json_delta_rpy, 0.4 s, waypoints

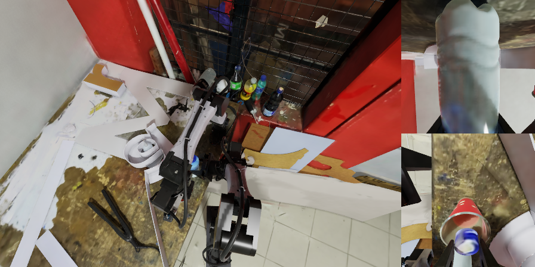R 161 105 118, 4 7 -100, 97 -23 2, 28. L 122 -6 107, 91 -17 -38, 20 98 2, 49. Camera 78 230 895, 1 -44 -90, -100 -3 0

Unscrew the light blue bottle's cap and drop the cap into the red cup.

{"right": {"position": {"x": -2.0, "y": -0.1, "z": -24.0}, "rotation": {"roll": -0.6, "pitch": 0.5, "yaw": -0.4}, "grip": 0.20}, "left": {"position": {"x": 0.0, "y": 0.0, "z": -2.0}, "rotation": {"roll": -0.6, "pitch": 0.0, "yaw": -0.5}, "grip": 0.44}}
